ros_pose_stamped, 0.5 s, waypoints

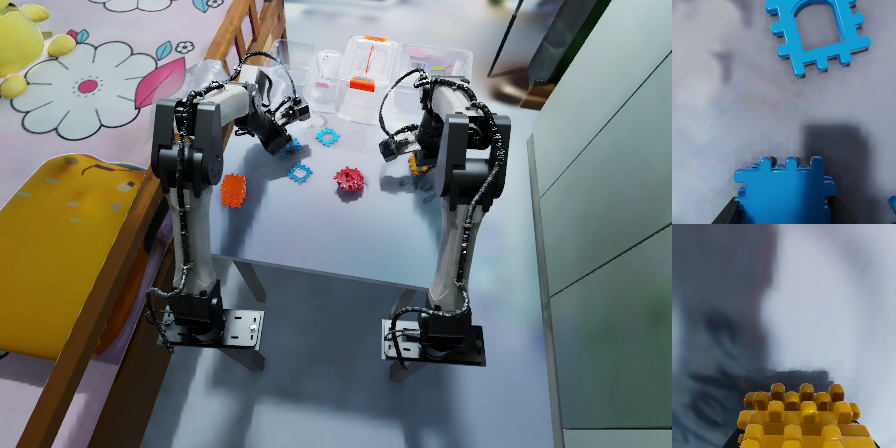R 437 -218 24, 0 0 -100, 98 19 0, 49. L 483 130 15, 23 -41 -88, -85 -53 2, 49. Camera -167 -38 828, 46 3 -89, 6 -100 0
right_pose: {position: {x: 0.4368, y: -0.2176, z: 0.0245}, orientation: {x: -0.636, y: -0.772, z: -0.001, w: 0.001}}
right_gripper: {position: 0.0488}
left_pose: {position: {x: 0.4833, y: 0.1297, z: 0.0148}, orientation: {x: 0.849, y: -0.470, z: 0.206, w: 0.127}}
left_gripper: {position: 0.0486}

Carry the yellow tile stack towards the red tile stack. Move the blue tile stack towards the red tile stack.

right_pose: {position: {x: 0.4367, y: -0.2176, z: 0.0248}, orientation: {x: -0.636, y: -0.771, z: -0.001, w: 0.001}}
right_gripper: {position: 0.0378}
left_pose: {position: {x: 0.4369, y: 0.1096, z: 0.0433}, orientation: {x: 0.920, y: -0.315, z: 0.218, w: 0.084}}
left_gripper: {position: 0.0375}
